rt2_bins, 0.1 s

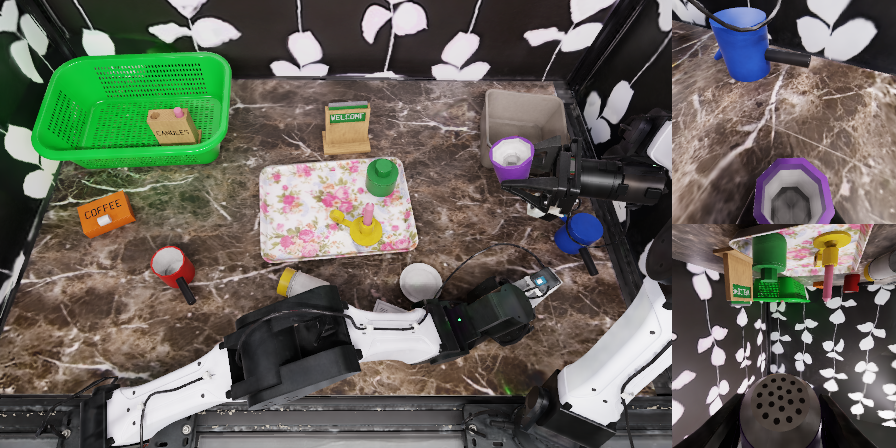R 362 -285 185, 28 93 -22, -96 29 1, 52. L 208 -341 16, 41 -78 -46, -88 -47 1, 31. Camera -3 -2 719, 45 -1 -89, 0 -100 1

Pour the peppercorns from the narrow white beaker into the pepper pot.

0 128 128 128 128 128 128 146 128 128 126 128 128 128 203
